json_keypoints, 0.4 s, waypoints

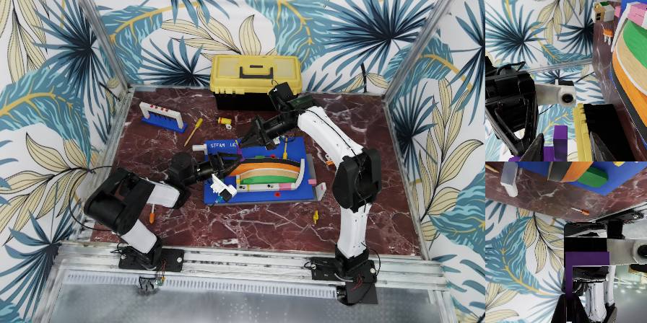R 312 32 223, -27 83 -49, -91 -39 -15, 5. L 285 46 172, 41 -91 -2, 13 8 -99, 40. Camera -179 10 979, 50 2 -87, 5 -100 1
{"right": {"points": [344.7, -67.5, 281.8, 323.8, 36.9, 224.9, 300.9, 27.2, 221.1]}, "left": {"points": [235.9, 155.3, 173.8, 289.3, 48.3, 141.9, 281.4, 43.7, 201.7]}}

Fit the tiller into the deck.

{"right": {"points": [344.7, -67.5, 281.8, 321.4, 35.9, 224.5, 303.2, 28.1, 221.5]}, "left": {"points": [239.2, 149.1, 177.9, 293.3, 42.0, 147.7, 284.6, 37.8, 207.1]}}
